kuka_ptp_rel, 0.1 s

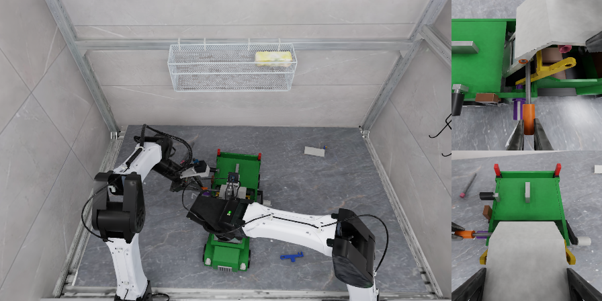R joints 67 114 94 -52 46 67, 282 50 163, 74 -10 -66, -13 -99 -1, 83. L joints -5 116 90 -69 45 95, 358 157 124, -12 -71 -69, -99 14 2, 12. Camera -111 65 899, 63 0 -78, 0 -100 0

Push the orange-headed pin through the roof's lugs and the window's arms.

R: GRIP(42.5)
L: PTP_REL {A1 -0.37, A2 -0.11, A3 -0.16, A4 0.50, A5 -0.04, A6 -0.70}
L: GRIP(0.0)
